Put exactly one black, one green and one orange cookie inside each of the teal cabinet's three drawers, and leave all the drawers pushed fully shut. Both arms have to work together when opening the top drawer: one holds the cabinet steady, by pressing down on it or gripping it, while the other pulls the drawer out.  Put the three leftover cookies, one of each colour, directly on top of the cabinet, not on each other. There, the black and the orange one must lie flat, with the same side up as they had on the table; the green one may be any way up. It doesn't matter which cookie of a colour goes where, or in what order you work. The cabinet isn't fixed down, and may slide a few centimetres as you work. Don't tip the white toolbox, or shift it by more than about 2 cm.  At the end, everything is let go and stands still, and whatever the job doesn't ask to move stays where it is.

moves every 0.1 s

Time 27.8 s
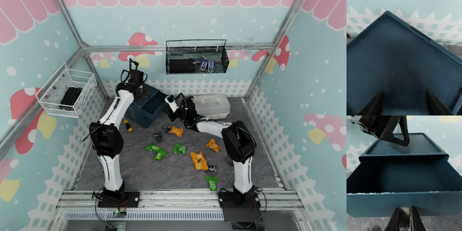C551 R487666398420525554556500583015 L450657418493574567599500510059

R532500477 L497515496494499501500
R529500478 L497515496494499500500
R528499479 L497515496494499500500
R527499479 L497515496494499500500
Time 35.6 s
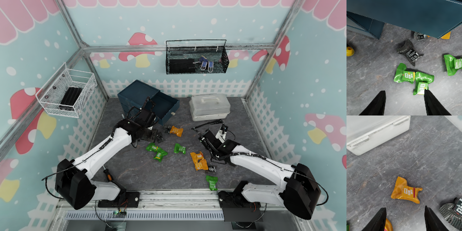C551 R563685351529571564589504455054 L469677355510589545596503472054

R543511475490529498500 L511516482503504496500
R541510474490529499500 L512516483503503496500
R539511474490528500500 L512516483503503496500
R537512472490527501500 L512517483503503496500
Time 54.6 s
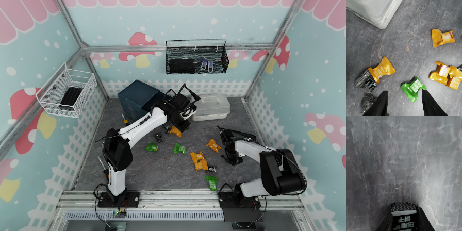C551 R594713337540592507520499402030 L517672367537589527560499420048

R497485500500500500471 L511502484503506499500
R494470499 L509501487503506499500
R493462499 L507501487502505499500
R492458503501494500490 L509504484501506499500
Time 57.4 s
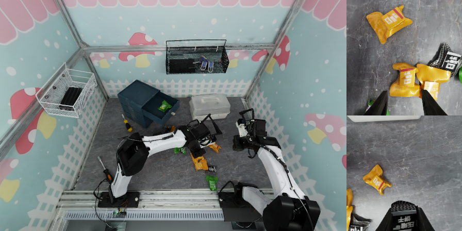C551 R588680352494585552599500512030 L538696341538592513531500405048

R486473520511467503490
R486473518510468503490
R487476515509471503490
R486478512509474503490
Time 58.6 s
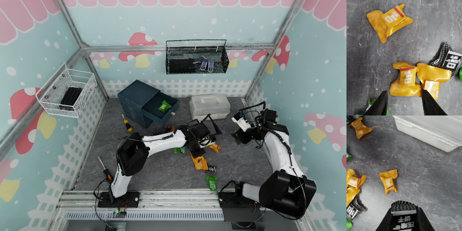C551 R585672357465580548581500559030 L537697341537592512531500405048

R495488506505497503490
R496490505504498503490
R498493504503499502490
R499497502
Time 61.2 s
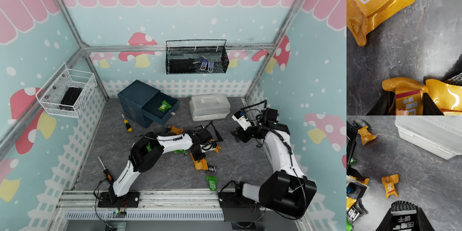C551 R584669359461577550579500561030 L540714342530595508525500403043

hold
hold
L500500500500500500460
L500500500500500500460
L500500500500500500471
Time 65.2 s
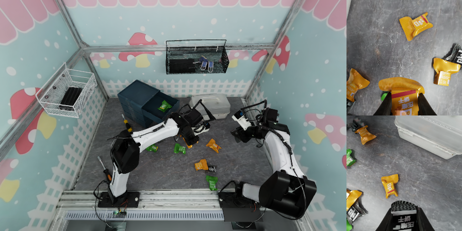C551 R584670359462577550580500561030 L529683353537591517538502408031

L477476509499494497490
L473469513500492495490
L479472510500494496490
L481469510501494495490
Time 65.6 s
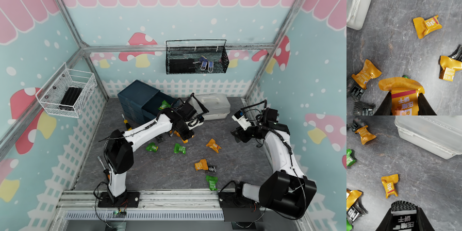C551 R584670359462577550580500561030 L522677358537590521546502411031

L482467510501495494490
L478463514501493494490
L481467511501494494490
L482465512502494494490
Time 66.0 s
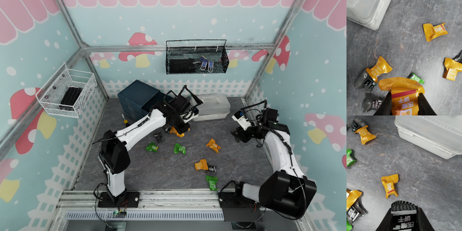C551 R584669359462577550580500561030 L516669363538589526552502415031

L481465510502494494490
L478462513502493494490
L481468510502495494490
L481467510502495494490
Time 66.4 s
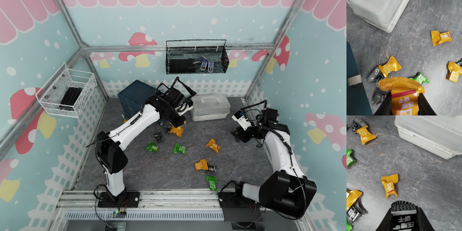C551 R584669359462577550580500561030 L510660369540586531558502419031

L480468510501495494490
L477464515502493494490
L481472512502494495490
L480476512501494496490
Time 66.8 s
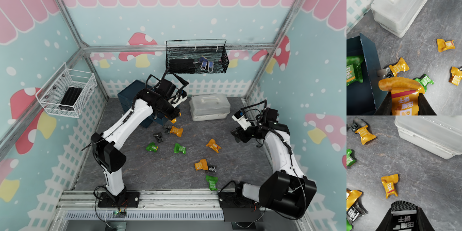C551 R584669359462577550580500561030 L503651374541583537565502424031

L478479512500494497490
L473473518501492496490
L480482515500494497490
L482495515498495498490
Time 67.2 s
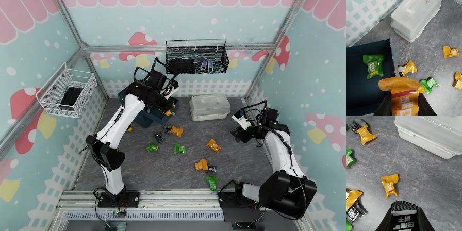C551 R584669359462577550580500561030 L495641380540580545571503430031

L484506515495495500490
R490495504500499501490 L481508520495494500490
R479491508501498501490 L476504524497493500490
R469485513502498502490 L474510523496493500490
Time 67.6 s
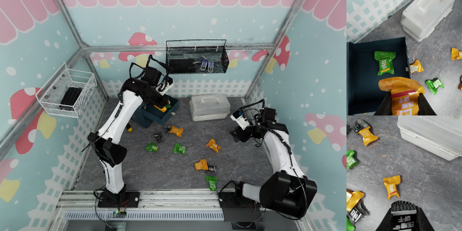C551 R580669359460577549578501562030 L488641386536581546576502436031

R463481518504498502490 L474517523495493501490
R463478521505499502490 L475525525494493502490
R474482519504501502490 L483523520494495502490
R478484518504502502490 L486528517494496503490
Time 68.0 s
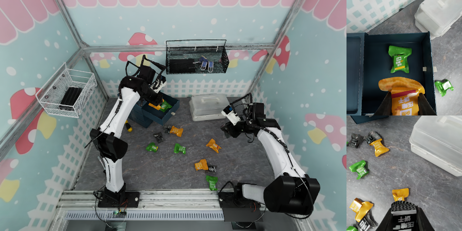C551 R568664363456575549575501566030 L480647393530584545582501442031

R478485518504502502490 L486532516493497503490
R482488515503501501490 L489527512495498503490
R479485517504500502490 L492533510494498504490
R477484518505501502490 L497537506493500504490
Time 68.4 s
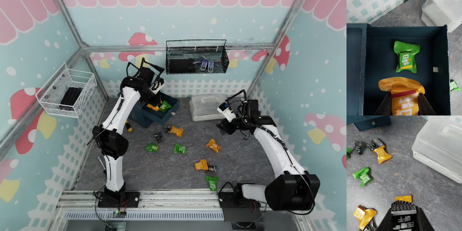C551 R562661366454574550575502566030 L477653395527587541583500445031

R468481520505499502490 L500542505493500505490
R463478522506499502490 L501546506493501505490
R462476525506499503490 L501547506492501505490
R472480521506501502490 L501538507494501504490
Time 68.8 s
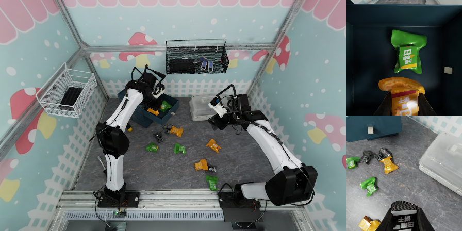C551 R550656370450571550572502570030 L476664396523591534584499446031

R474482520505501503490 L502532506496501504490
R474482519505501502490 L501529504496501503490
R466479522506500503490 L501522503497501503490
R461478523506499503490 L502518503498501502490
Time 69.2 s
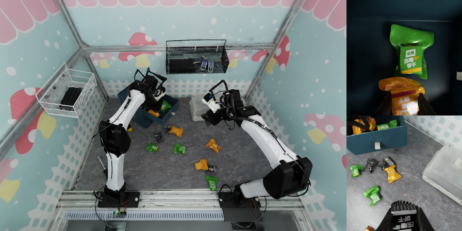C551 R541652375448569550570502571030 L476669397521593532584499446031

R460477524507499504490 L502514502
R469481521506500503490 L502512501
R471483519506500503490 L502511500498502501515
R471484519506500503490 L502512500498502501515
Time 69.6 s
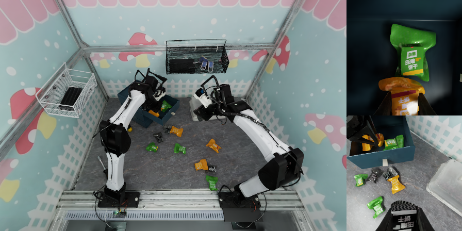C551 R531648379445567550569501573030 L476670397521593532584500446037

R470484519506500503490 L502495499501502499513
R470484519506500504490 L501479499504501497500
R474485517505500503490 L500463499507501496500
R474486517505500503490 L498450496510502494500
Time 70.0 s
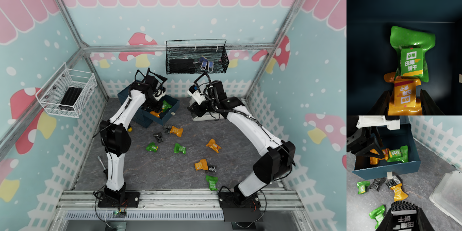C551 R523646383443565551567501574030 L477668398521592533584500445044

R474487517506500503490 L496440491511502493500
R473489515505500503490 L495437484511503492500
R469489517506499504490 L491449476508506494500
R465486519506499504490 L486465468505508495500
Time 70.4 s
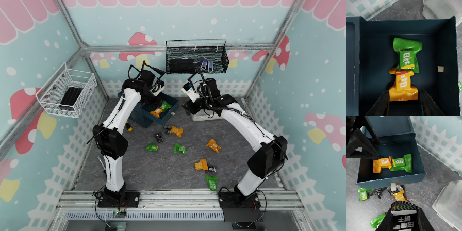C551 R515645386441563550566501575030 L476655394527588540582501443044

R462486521507499505490 L482482462502509498506
R461487522507499505490 L482492461500510499506
R461489521506499505490 L485493465501511498506
R461489521506499505490 L486491467502512498500
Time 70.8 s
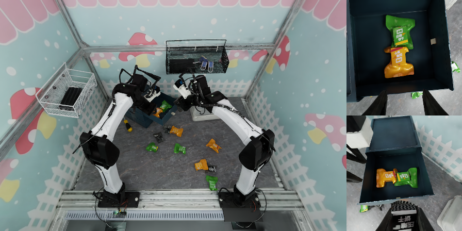C551 R504643391437559550563501577030 L470656383529589535577500436050

R458490522506498505490 L485491465502513498506
R456491523506498505490 L484491462503513498505
R456493522506498505490 L484492460502513498500
R464495518505499504490 L488492465502511498500
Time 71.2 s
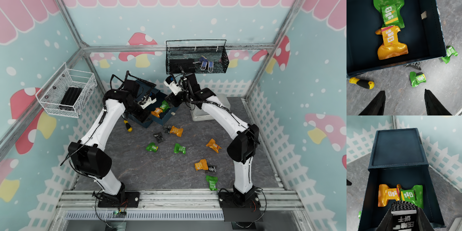C551 R492642398434556550561501580030 L464656372531590532570500429055

R469496514505499504490 L490492470502511498500
R473495513505500504490 L492494472501510498500
R475495512505500504490 L492496474500509498500
R481496510504500503490 L495494479500506498500
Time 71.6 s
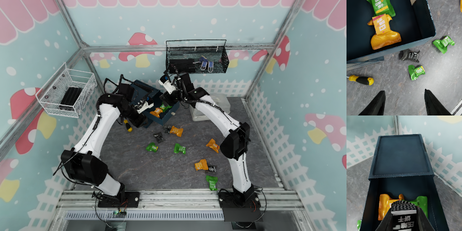C551 R485643400432553550559501581030 L461657366533590530565501424055

R483497509504500503490 L498493485500505497500
R484496508504500503490 L500493489500503497500
R483496508503500503490 L500494491500502497500
R483497507503500502490 L500493491500501497500
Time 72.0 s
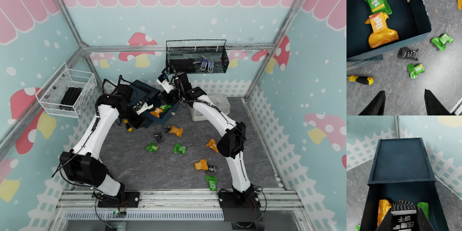C551 R482642403430551550559500581030 L460657365534590529563501422055

R484498506503500502490 L500493491
R485501504 L501493493
R486503504 L501496495
R488502504 L501499498
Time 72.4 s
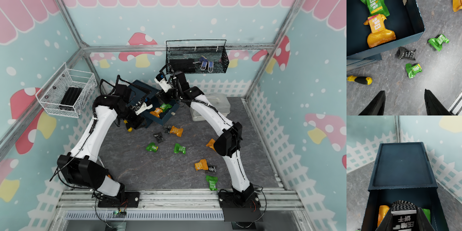C551 R479642404430550551558500581030 L460655363536589529562500422055

R491503503
R494502502
R494501502
R494501502
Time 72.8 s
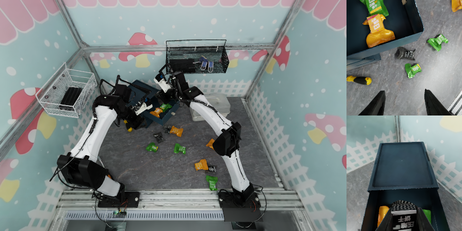C551 R479642404430550551558500581030 L460655363537588529562500422055

R494501502
R495501501
R496500501
R498498502
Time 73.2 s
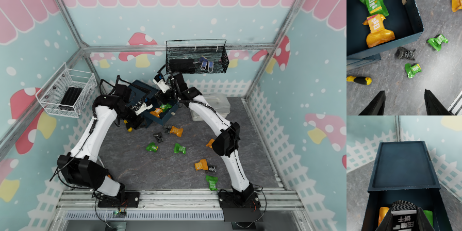C551 R477643404430551551559500581030 L460655363537588529562500422055

R499497502
R499497502
R499497501
R500498501
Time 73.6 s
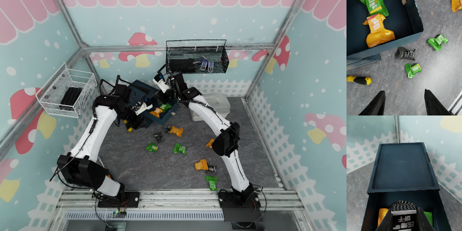C551 R477642404430550551559499581030 L460655363537588529562500422055

hold
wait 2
R500509500499500499490
R499518500497500497490
R499528501496500495490
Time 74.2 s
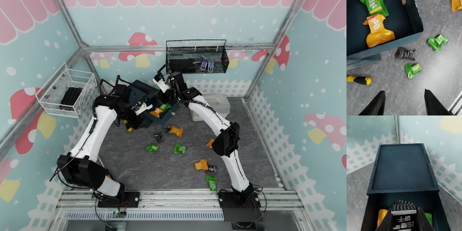C551 R477643405430549552559499581030 L460655363537588529562500422055

R499536500494500493490
R499542500493499491490
R499544498493499490490
R500541497493499491490
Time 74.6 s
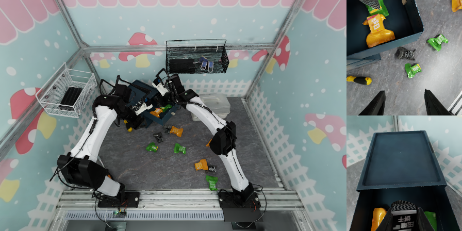C551 R476652406433555549559500580030 L460655363537588529562500422055

R501534496494499492490
R501528496495499492490
R501529496495499492490
R501524496496499493490
